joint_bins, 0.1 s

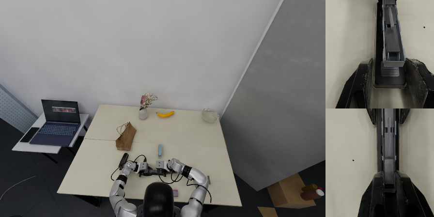R joints -80 -40 73 1 45 48 41, 280 -6 44, -1 46 -89, 100 0 -1, 9. L joints -41 39 -32 36 -20 -11 -74, 281 73 9, -1 -86 -51, -100 1 1, 32. Camera -59 -4 1057, 68 2 -74, 5 -100 2

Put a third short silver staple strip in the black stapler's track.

127 131 127 129 128 130 127 0 128 128 128 128 128 128 128 0
